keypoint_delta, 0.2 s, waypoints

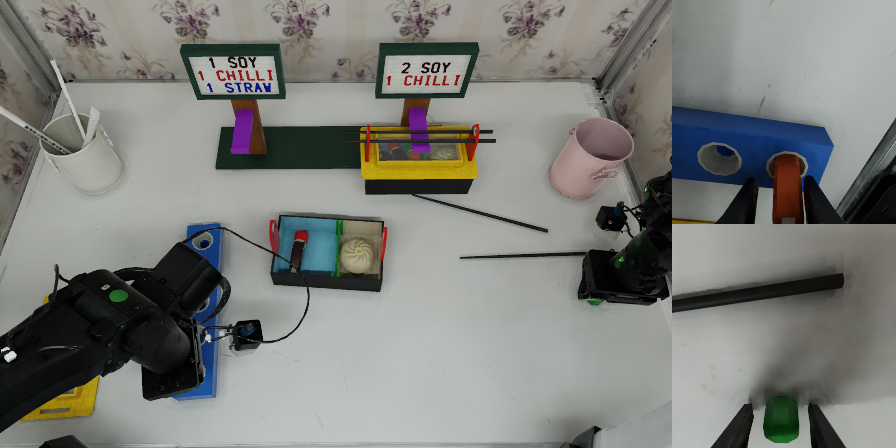R 414 700 264, 0 100 0, 99 0 -11, 37. L -209 662 145, 2 100 1, 24 0 -97, 32. Camera 717, 0 87 49, 100 0 0

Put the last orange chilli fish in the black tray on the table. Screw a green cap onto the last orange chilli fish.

R499500501495500500504501499 L501502499497501495496501504
